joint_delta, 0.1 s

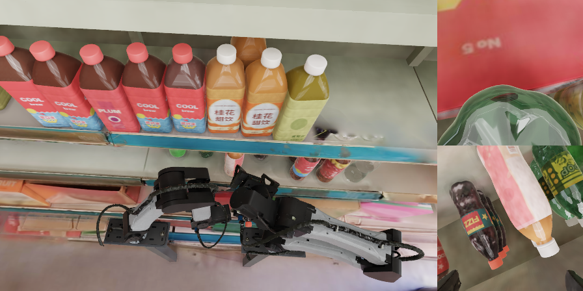R joints 74 28 33 -55 52 -107, 166 -133 517, 87 15 -47, 7 90 43, 91. L joints -74 125 33 2 -48 108, 182 49 233, 72 20 -66, -7 97 22, 63. Camera -146 -45 1236, 49 2 -87, 6 -100 1

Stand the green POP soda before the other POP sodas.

R500500500500500500499 L487465496457464487459
